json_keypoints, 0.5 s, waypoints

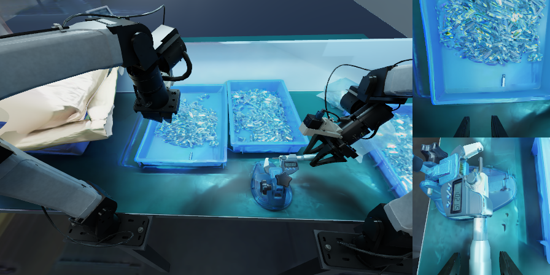R 210 -216 86, -23 60 -76, 97 11 -21, 39. L 251 189 172, 25 1 -97, 0 -100 -1, 23. Camera -121 28 542, 64 9 -76, 9 -99 -4
{"right": {"points": [237.7, -288.4, 177.0, 180.9, -219.2, 91.8, 238.6, -212.8, 79.2]}, "left": {"points": [220.8, 187.6, 288.3, 250.6, 166.9, 171.9, 250.6, 210.2, 172.2]}}

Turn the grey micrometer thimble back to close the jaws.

{"right": {"points": [148.7, -301.0, 152.2, 177.3, -219.5, 63.7, 222.3, -214.5, 103.3]}, "left": {"points": [220.4, 187.9, 288.2, 250.3, 166.8, 171.8, 250.2, 210.7, 172.1]}}
